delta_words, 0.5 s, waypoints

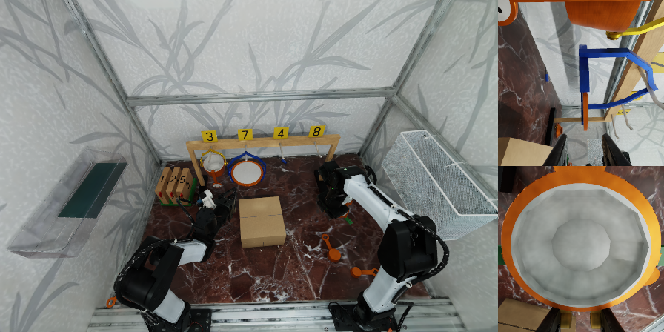R 286 754 386, 0 100 -2, 47 -2 -88, 31. L -82 693 453, 45 1 89, 2 -100 1, 33. Camera 869, -2 76 65, 100 3 0

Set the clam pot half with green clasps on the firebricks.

R left 47 up 31 near 29 tipaway 1 ccw 28 close 31 L near 1 tipaway 0 open 1
